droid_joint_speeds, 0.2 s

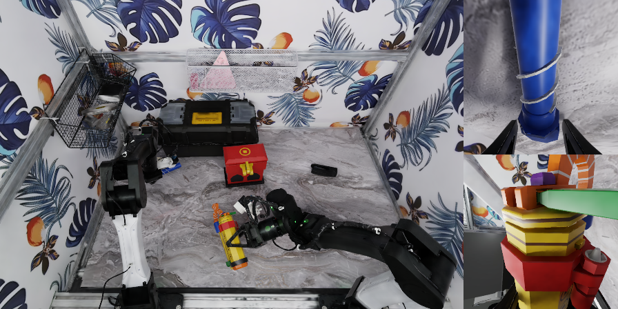R joints 48 86 39 14 -52 50, 143 55 162, -24 91 -33, 31 -25 -92, 41. L joints 7 133 103 -54 -12 65, 461 395 24, 9 23 -97, -84 -51 -20, 49. Camera -122 54 900, 63 1 -78, 1 -100 0

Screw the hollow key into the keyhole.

[0.00, 0.00, 0.00, 0.00, 0.00, 0.00, 1.00, 0.00, 0.00, 0.02, 0.00, 0.01, 0.00, 0.50]
